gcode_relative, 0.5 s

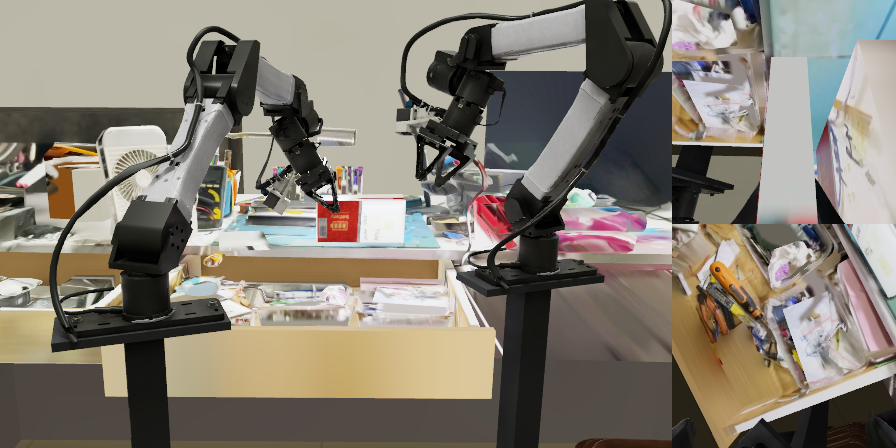R 163 -196 163, 12 42 -90, 62 -74 -26, 91. L 342 -77 82, -19 -49 -85, 94 -35 0, 20. Camera -878 355 354, 92 -33 -23, -34 -94 0

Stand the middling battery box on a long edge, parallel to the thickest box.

T1 G91 G1 X0.0 Y0.0 Z0.0 A0.0 B0.0 C0.0 S91.8
T2 G91 G1 X0.4 Y-0.6 Z-5.7 A-0.1 B-0.2 C0.0 S0.0
